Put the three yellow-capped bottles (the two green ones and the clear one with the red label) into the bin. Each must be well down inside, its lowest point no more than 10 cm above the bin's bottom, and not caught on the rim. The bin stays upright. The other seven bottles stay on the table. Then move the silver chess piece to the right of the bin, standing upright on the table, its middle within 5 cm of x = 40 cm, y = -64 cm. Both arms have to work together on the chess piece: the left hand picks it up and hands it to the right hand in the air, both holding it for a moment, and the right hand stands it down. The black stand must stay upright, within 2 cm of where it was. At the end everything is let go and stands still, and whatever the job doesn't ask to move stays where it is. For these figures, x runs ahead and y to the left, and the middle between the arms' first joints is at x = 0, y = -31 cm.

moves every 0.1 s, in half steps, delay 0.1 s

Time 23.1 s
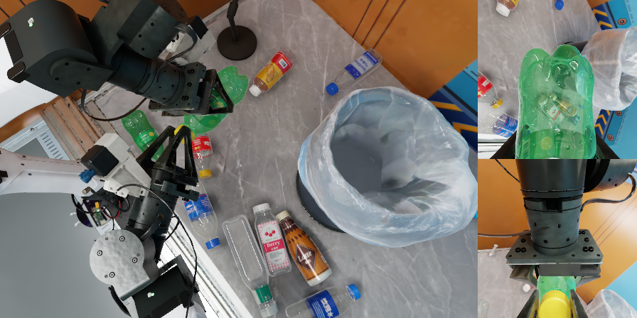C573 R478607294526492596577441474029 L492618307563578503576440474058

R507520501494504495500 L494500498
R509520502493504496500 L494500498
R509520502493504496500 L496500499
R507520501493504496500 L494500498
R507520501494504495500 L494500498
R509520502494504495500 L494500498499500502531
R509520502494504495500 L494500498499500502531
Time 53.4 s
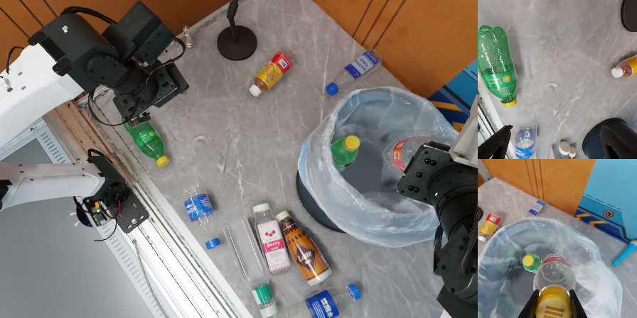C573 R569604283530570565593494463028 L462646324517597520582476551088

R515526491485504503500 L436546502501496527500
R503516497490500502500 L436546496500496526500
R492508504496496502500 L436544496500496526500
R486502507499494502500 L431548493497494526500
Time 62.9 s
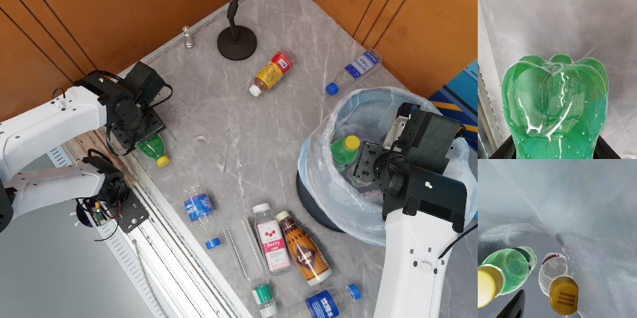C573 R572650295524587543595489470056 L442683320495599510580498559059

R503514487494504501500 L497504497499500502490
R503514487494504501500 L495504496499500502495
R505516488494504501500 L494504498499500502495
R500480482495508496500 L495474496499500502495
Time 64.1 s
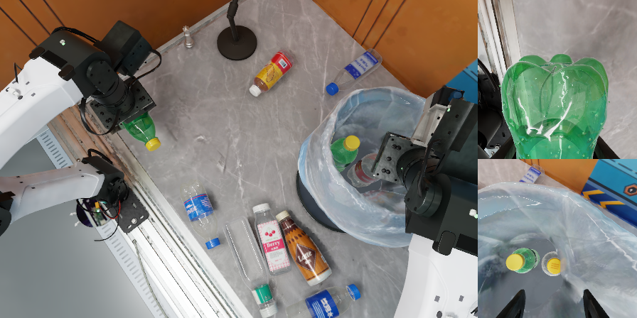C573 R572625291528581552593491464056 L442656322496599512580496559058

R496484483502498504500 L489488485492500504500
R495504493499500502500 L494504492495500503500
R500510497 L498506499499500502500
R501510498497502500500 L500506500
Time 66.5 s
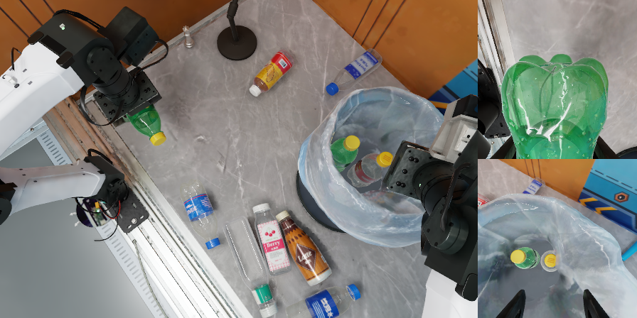C573 R572618286527576559593494465056 L449651323501599512582493556058

R508450484519488490500 L574460520506506474500
R504454483519488490500 L574458514505506475500
R499458476519486487500 L579454511504508473500
R497454466520486485500 L596444512504512470500
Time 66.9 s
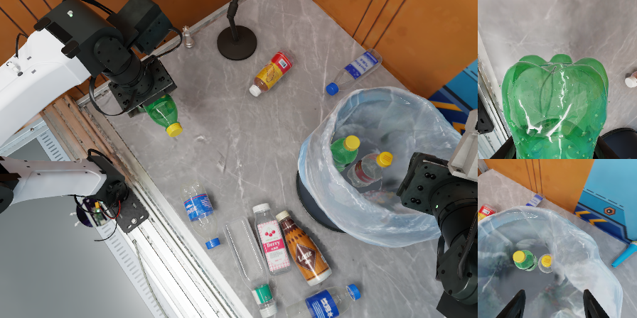C573 R573611281529569566594492467056 L459645326510598514584484552058

R499448473521488487500 L582454510503510471500
R495444475523488485505 L585454507503510471500
R490454474523486485505 L588450503501510470500
R485464467520484485500 L601442500503514468500
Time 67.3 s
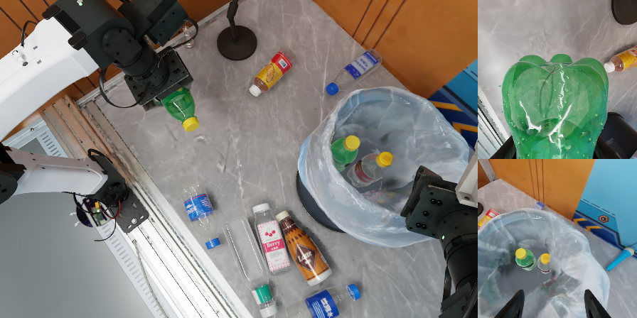C573 R571605275530562573595489470060 L470640327519597515585476547058

R489466475519486487500 L587448501503510471500
R485462477520486485500 L586450496501510470500
R479468478521486484500 L587446491499512470500
R473476470521484484500 L600440489498514467500
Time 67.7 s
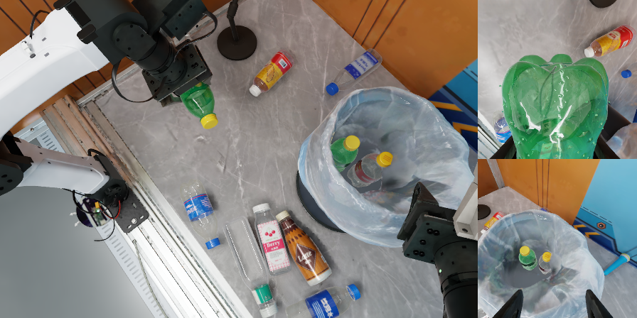C573 R568602268529555578596486474061 L480635326528595514585469543058

R481474479519486487500 L587446491500512469500
R473468483520484485500 L585448485499512470500
R463472488523482485500 L587444479497514469500
R451484483521480484500 L601434474497516466500
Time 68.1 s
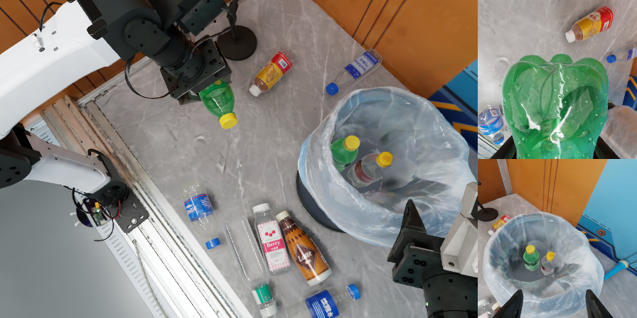C573 R563600263527547584596483478061 L491630324537592511584462538058

R459482490520482485500 L585444479497514469500
R459474493521482484506 L583444475497514469500
R461474494524484483506 L584442468495516468500
R456482490524482483500 L597432461495518465500
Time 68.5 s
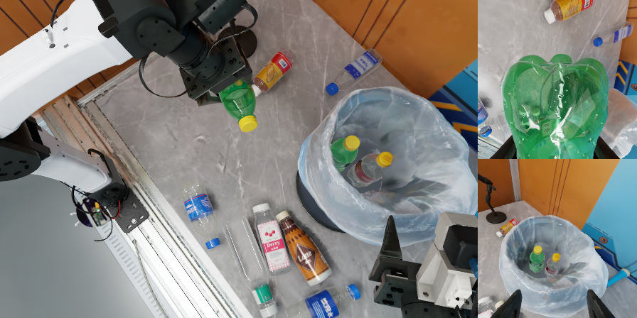C573 R557600258524539589596479483065 L501625320545589507583456534058

R464480494520484485500 L584438468495516468500
R467472496523486485500 L580438465494516469500
R463472498523486485500 L580436459494516469500
R457478496523484485500 L589430449491520467500
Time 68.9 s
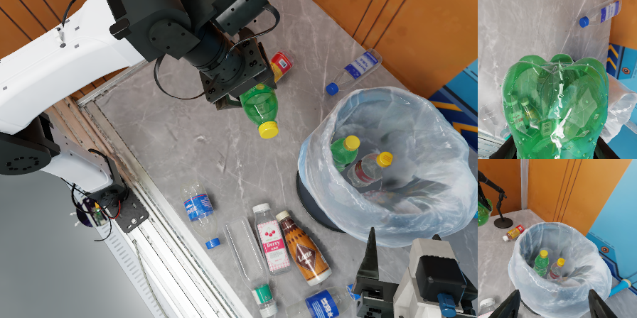C573 R550599255521530593596475487066 L511620315552585502581450529058

R466476498520486485500 L575438456491516470500
R474470500523492485500 L574438454491516470500
R478468498524496486500 L573436449491518470500
R480470496525500485500 L583428436490522466500
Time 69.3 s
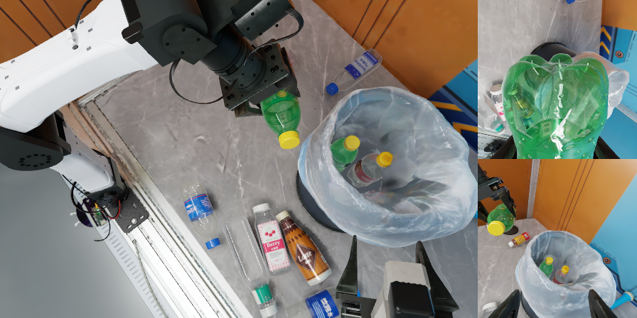C573 R544598253516520597595471490066 L520615308558581495580445525058

R490468497521502487500 L570434446490518468500
R487462500523500488505 L567436444490518468500
R482460503523498488505 L564432438490520468500
R473462504525494489500 L572424428488524467500
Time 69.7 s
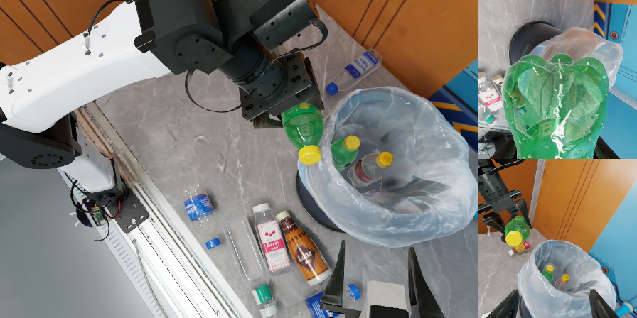C573 R540595252516510598594468488070 L527611300563577488577440522058

R481466505520496491500 L564430438490520468500
R487472515516498493500 L558432436487520469500
R490478525515498494500 L552434434486520470500
R490486531512498495500 L554428428487522469500
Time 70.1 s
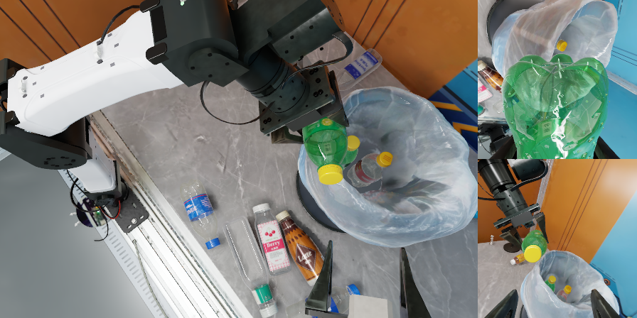C573 R536591252512501599594466489071 L534606291566572480575436518058

R496496530508500496500 L549432437489520470500
R498482527508500496500 L542438446489518473500
R501468524511500496500 L535442454490516474500
R501458521512500495500 L534442455490514474500
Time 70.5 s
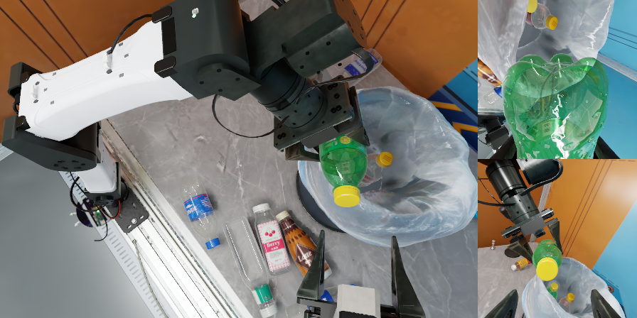C573 R534591255511498599593466489071 L539603283568568473573433516058

R500452518514502496500 L531442459490514474500
R501448514515502494500 L528444466492514475500
R501460508511500496500 L522452479494510479500
R502474507507500498500 L515460489497508482500
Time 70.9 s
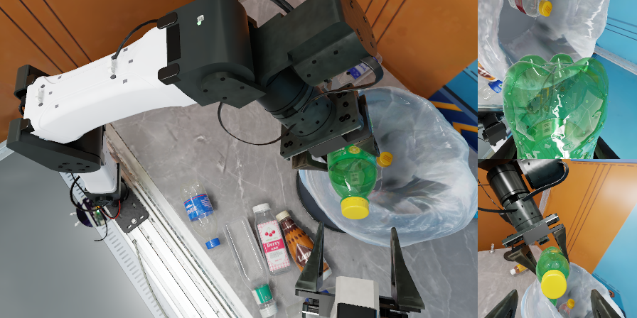C573 R534589257510495599593466489071 L541601280569565469572432515058

R501486506503498500500 L511466493497506485500
R502492504 L507470498500504487500
R500494503500496500500 L504472501500504487500
R500494503 L504472501500504487500
R499494504 L506472499500504487500
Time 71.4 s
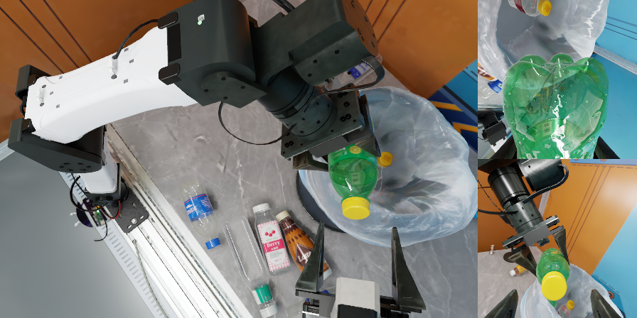C573 R533588257510495599593466489071 L541601280569566469572432515058

R502494504 L505472497500504487500
R502494504 L505472497500504487500
R502494504 L505470497500504487500
R502494504 L505470497500504487500
R502494504 L507470498500504487500
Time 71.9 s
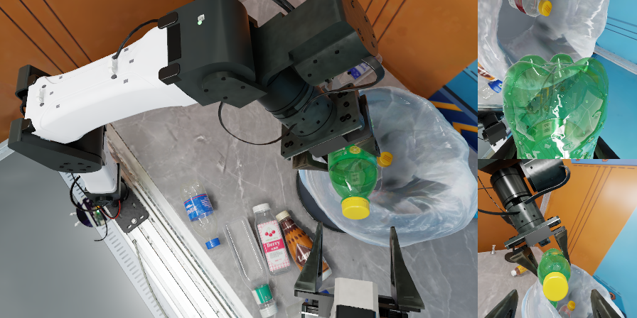C573 R533588257509495599593466490071 L541601280569566469572432515058

R503494503 L507470498501504486500
R503494503 L508468499500504484500
R503494503 L508468499500504484500
R505494504 L507468498500504484500
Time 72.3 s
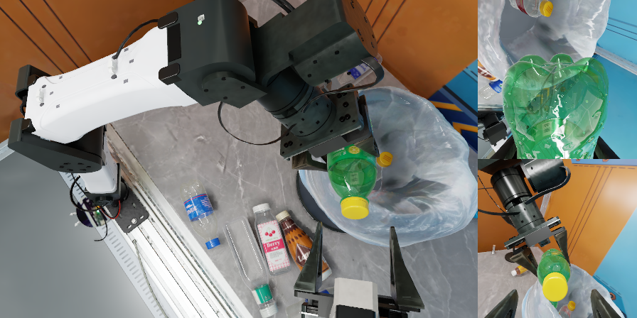C573 R533588257509495599593466490071 L540601280569566469572432515058

R505496504 L508468496500504484500
R502494504 L508468496500504484500
R502494504 L507464498500504484500
R502494504 L508464499500504484500
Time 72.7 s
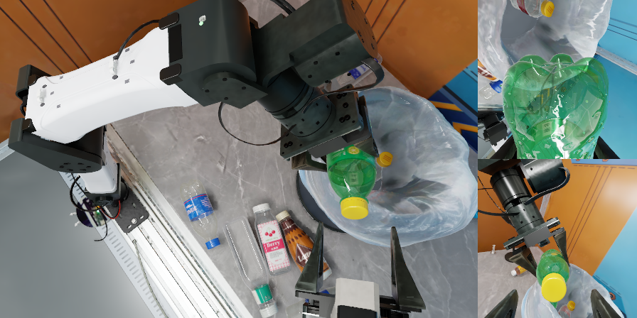C573 R533589257509495599593466490071 L540602280568566469572433516058

R505506519 L504482498499502492500
R507516532 L500498497500500500500
R507516532 L498500499
R507516532 L501496498
R507514529 L505490497499502494500
R507514529 L507482495499504492500
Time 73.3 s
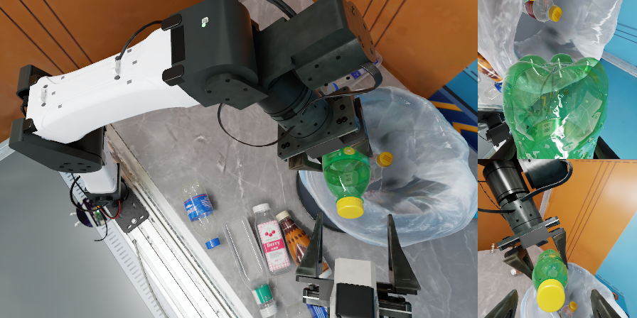C573 R534591261509496600594466490071 L539604280566569471575436516058

R507516529 L509480495498504490500
R504514527503496500500 L509478495498504490500
R502510523 L509478495499504489500
R503504513 L511478493499504489500
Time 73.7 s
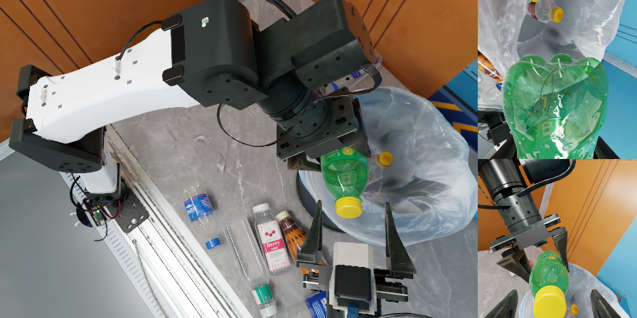C573 R534593264508496600594466491071 L539604280565570471575436516058

R503496505502500501500 L511478493499504489500
R504492501502502501500 L511476493499504489500
R504492501502504501495 L511476493499504489500
R504492501502502501495 L511476493497504487500
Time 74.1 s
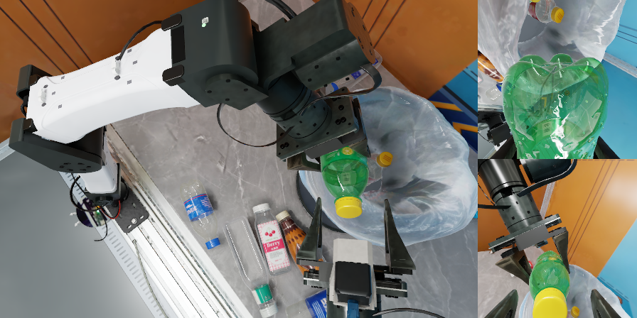C573 R534593265508496600594466491070 L539605281565570471575436516058

R504492501502502501490 L511476493497504487500
R504492501502502501490 L511476493497504487500
R502492501503502500490 L511474493497504487500
R502492501503502500490 L511474493497504487500
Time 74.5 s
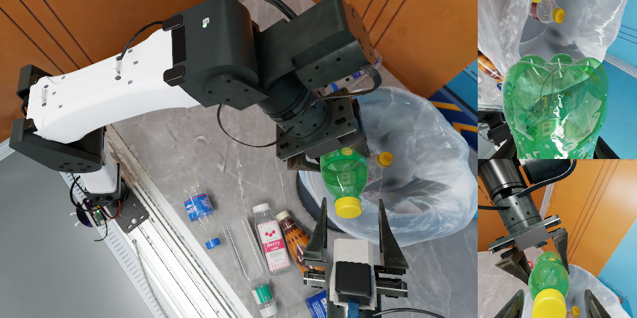C573 R535593265508496600594466491057 L539605281565570471576437516058

R504492501503502500490 L511474493497504487500
R504492501503502500490 L511474493497504487500
R504492501503502500490 L511474493497504487500
R504492501503502500490 L511476493499504489500
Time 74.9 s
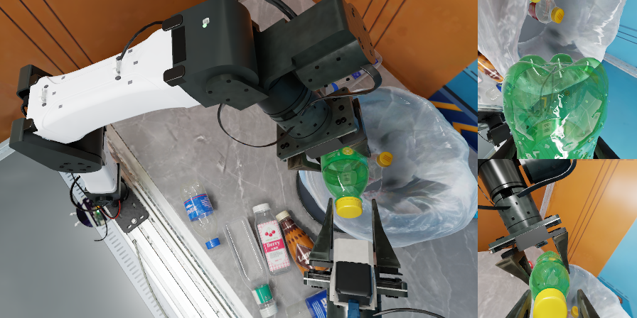C573 R535593265508496600594466491042 L539605280566570471575436516058

R504492501503502500490 L507480495498504490500
R502492501503502500490 L504484495498504493500
R502494501501502498490 L503486497499502494500
R502494501500502500490 L501486496
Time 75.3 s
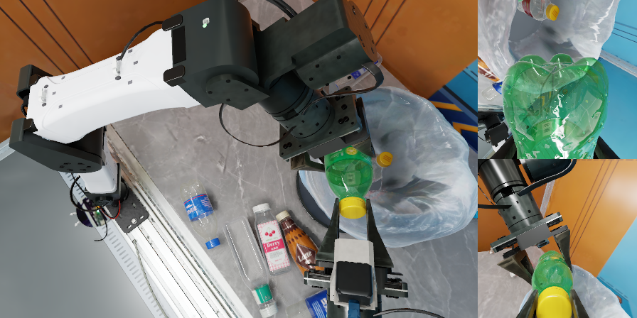C573 R535593265508496600594466491030 L540604280567568470574435516058

R504494501500502500495 L501486496
R504494501500502500495 L501486496
R504494501501502498495 L501486496
R502494501501502498505 L501486496
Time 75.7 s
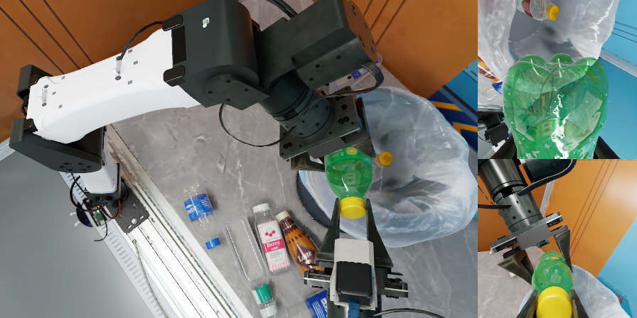C573 R535593265508496600594466491030 L540604280567568470574434516058

R502494501 L503486497
R502494501 L501486496
R504494501 L501486496
R504494501 L501486496
R504494501 L501486496
R502494501 L503486497
R502494501 L501486496
R503494500 L501486496
R503494500 L501486496
R504494501 L501486496
R503494500 L501486496
R502494501 L501486496499502494531
R502494501 L501486498499502494531
R502494501 L500490497500502497518
R502494501 L496494499
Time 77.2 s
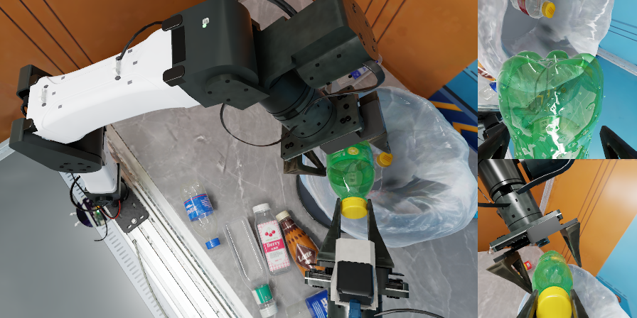C573 R535593265509495599594466490030 L541602280568566470572433516088

R500494500 L494498501
R499494502 L496504502
R499494502 L474488507500502503500
R499494502 L453468510499504502500
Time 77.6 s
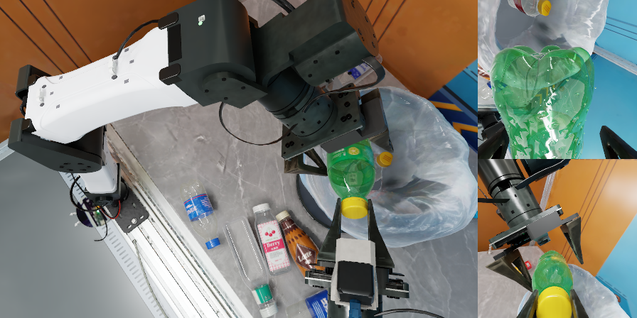C573 R535593265509495599594466490030 L541601279569565469571432516088

R499494502 L444464511
R499494502 L433466528503502505500
R499494502 L428470544508500506500
R518498510493506505500 L444498568518494507500
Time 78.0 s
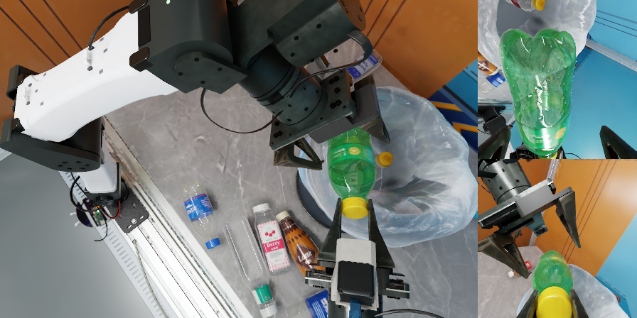C573 R535593265509495599594466490030 L536593281571562468569429515088

R539504519485514509500 L463524583525488508500
R550510521480518512500 L478540580529486508500
R555520522477518515500 L493558585532486511500
R552526519473518517500 L503562591536484506500
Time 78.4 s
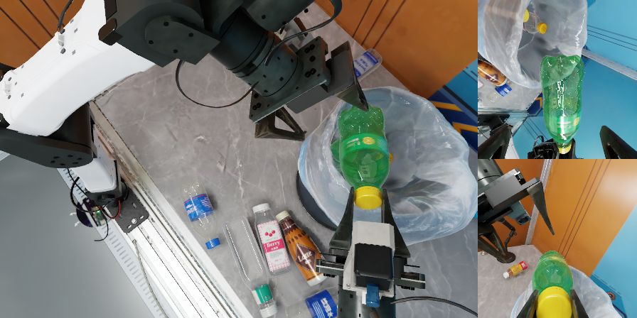C573 R539590268514499599593467486030 L531593291572565476569428512088

R550526521472516518500 L505564598539484506500
R538524513476512517500 L501548584534486502500
R537528512475512518500 L501540584536488501495
R534532515474512520500 L497546586537488502495
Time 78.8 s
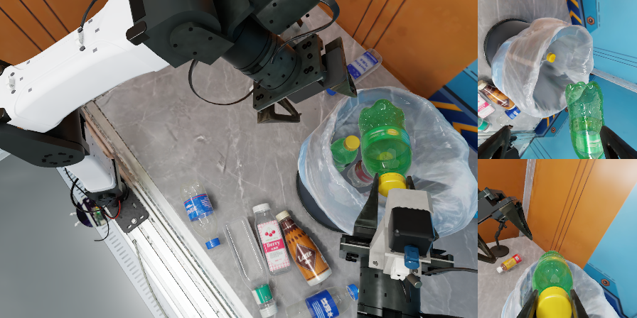C573 R546590271521509597594471482030 L532602301571569489570429507087

R540530520471514520500 L493554593540486505500
R534532515475512518500 L494548580535486505500
R530536511472510518500 L491548580535486505500
R525538510471510520500 L487550582537488505500
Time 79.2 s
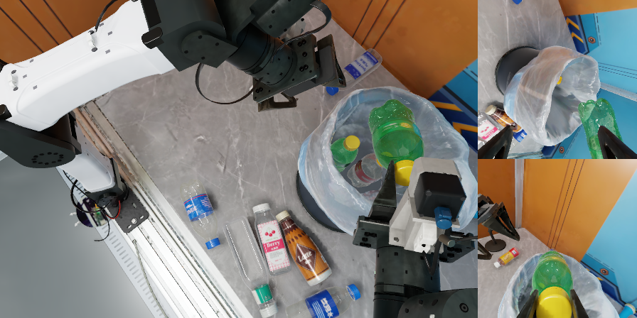C573 R551590275526521594595475480030 L532610311570571501571430500084

R526536516469510521500 L481558593539486506500
R521536509474508520500 L482544578533488507500
R518542507472508521500 L482544578535488508495
R516546506469508521500 L478548577536488509495
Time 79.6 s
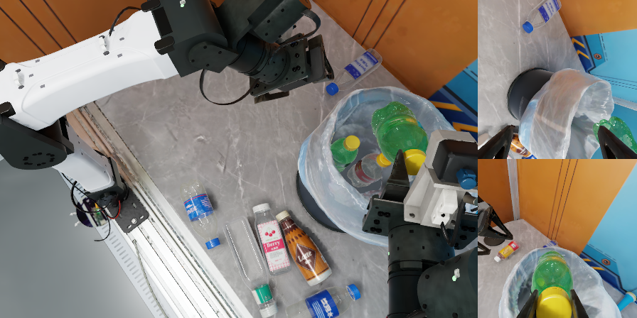C573 R554591278527532591596480479030 L531618320569572513573431494083

R517544511468510523500 L469562585538486510500
R513542506474508520500 L472548572531488510500
R512548502471508520500 L470544574534488509500
R510552498469508521500 L467542574536490509500
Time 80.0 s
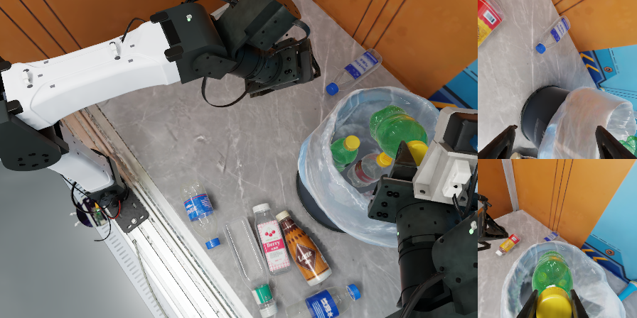C573 R556593281527543586596484478030 L529627329565572524575435489079

R513546503469510521500 L458558582538488513500
R510546498472510518500 L463546570531488513500
R510552490472510518500 L461542569534488512500
R510554488469510519500 L457542571537488512500
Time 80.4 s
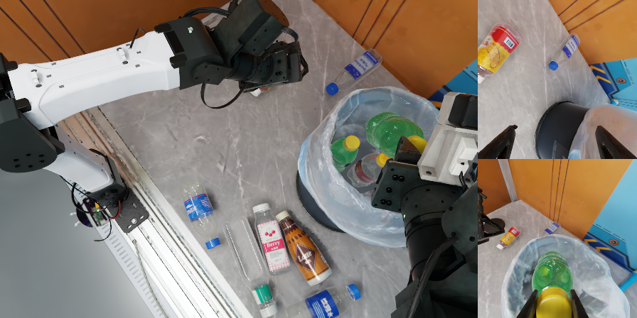C573 R557595284526553581596488476030 L525635337562571535578440483079

R512552489468512520500 L447554578539486516500
R512548489472510518500 L454542568533486514500
R512556482470512517500 L453536567533486514495
R513558475469514519500 L447536568535486514495
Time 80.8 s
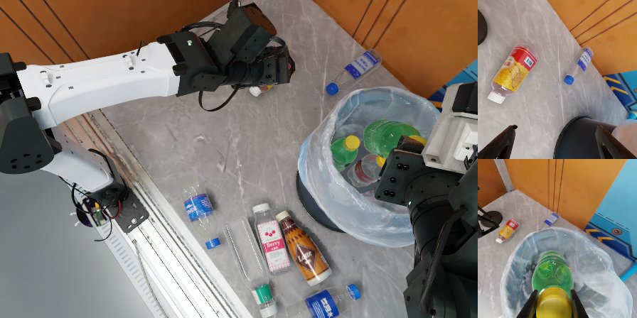C573 R559598284526562574596492474030 L520643344557568545581446479078

R516554474469514519500 L435546576537484518500
R513548477473512517500 L444536562531486515500
R512550473475512515500 L442528564533486517500
R510548472476510514500 L437528564536484516500
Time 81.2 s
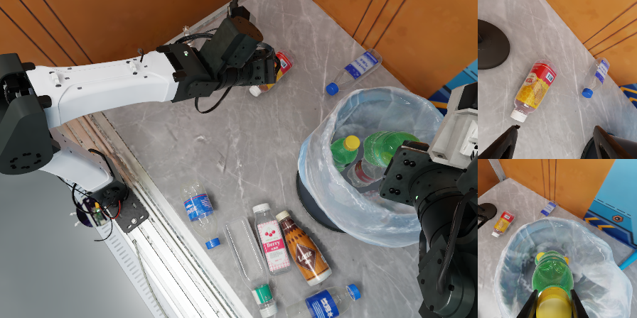C573 R561600283526569568595494470030 L514650352552565555585453476075

R512546473476512514500 L422540570538482520500
R511540478480510512500 L435530558530484517500
R501534486484504510500 L436524556529484518495
R490530490488498508500 L436526556530484520495
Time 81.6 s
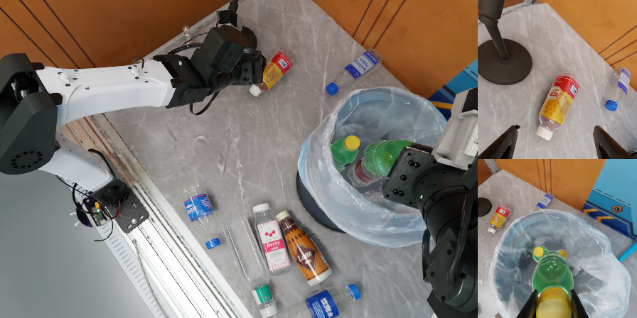C573 R562602282526573563594495467030 L506656359546561565588461475074

R487520497494496508500 L419544560531482525500
R486518499495494506500 L424546551524482525500
R490518497495496506500 L421540552525482526500
R491518498495496506500 L417534554528480526500
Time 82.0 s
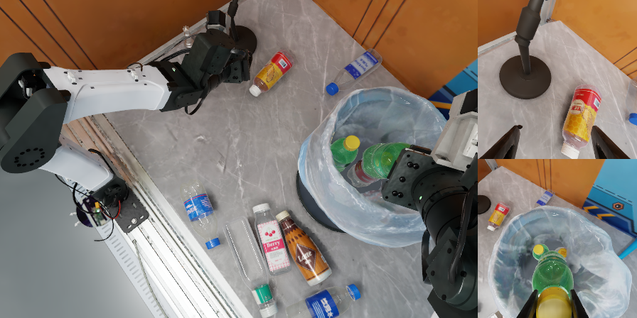C573 R562603281525574562594496467030 L499660365539555574592469475070

R493516496495496506500 L405538556530478527500
R493516496496498505500 L396534557530476530495
R493516496496498505500 L395524556531474528495
R493516496496498505500 L399514554531474528500
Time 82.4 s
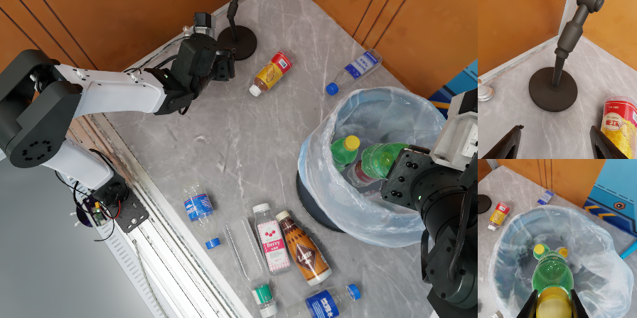C573 R562604282525575562594496467030 L487665372529548583596480479067

R492506494 L397508550531474528500
R492504494 L400504542527474527500
R492504494 L407502535524476525500
R492504494 L427502526519480521500
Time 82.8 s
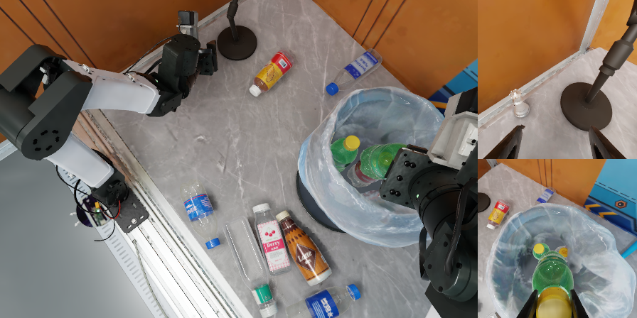C573 R562605282525575561594496467030 L475665379517538591599491486066

R492504494 L435506519515482520500
R492504494 L440510513510484519500
R492504494 L439512512509482518500
R492504494 L444514508506484515500
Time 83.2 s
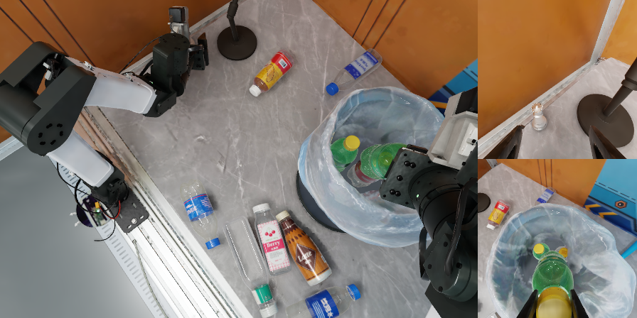C573 R562605282525575561594496467030 L469663383511531594599496490066

R492504494 L449518505503484515500
R492504494 L463518501501488511500
R492504494 L476518498498492509500
R492504494 L484518497496496507500
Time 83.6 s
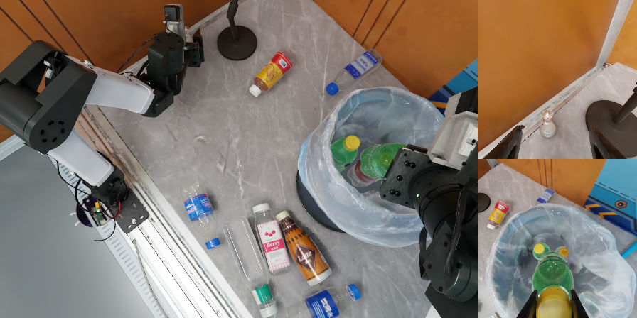C573 R562605282524575561594496467030 L466661384509527596600498492066

R494504492 L487518497495496506500
R494504492 L487518497495496506500
R494504492 L487518497495496506500
R494504492 L487520497495496506500
R494504492 L486518499495496506500
R494502492 L487518497495496506500
